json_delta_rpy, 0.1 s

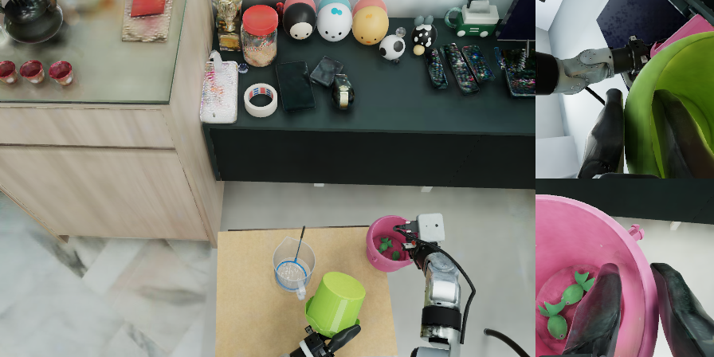R 427 -291 284, 75 1 -66, 0 -100 0, 19. L 235 -124 282, 46 -87 14, 76 31 -57, 18. Camera 59 32 1295, 46 -1 -89, -5 -100 -2

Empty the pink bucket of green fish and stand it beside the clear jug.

{"right": {"grip": 0.00}, "left": {"grip": 0.00}}
